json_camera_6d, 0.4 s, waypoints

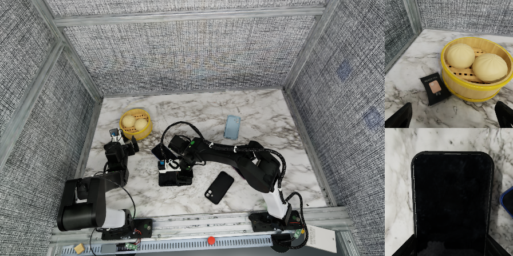R -60 221 904, -35 67 66, -9 -72 69, 74. L -328 58 949, -21 -54 81, 97 -22 11, 94. Camera 921, -3 -55 -83
{"right": {"position": [-0.060, 0.221, 0.904], "rotation": [-0.933, -0.183, -0.310, -0.087, -0.721, 0.688], "gripper": 0.074}, "left": {"position": [-0.328, 0.058, 0.949], "rotation": [-0.120, -0.810, -0.574, 0.970, -0.220, 0.107], "gripper": 0.094}}

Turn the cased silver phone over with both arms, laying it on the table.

{"right": {"position": [-0.051, 0.183, 0.870], "rotation": [-0.812, -0.520, -0.267, 0.047, -0.514, 0.857], "gripper": 0.061}, "left": {"position": [-0.265, 0.059, 0.930], "rotation": [-0.328, -0.853, -0.406, 0.939, -0.245, -0.242], "gripper": 0.094}}
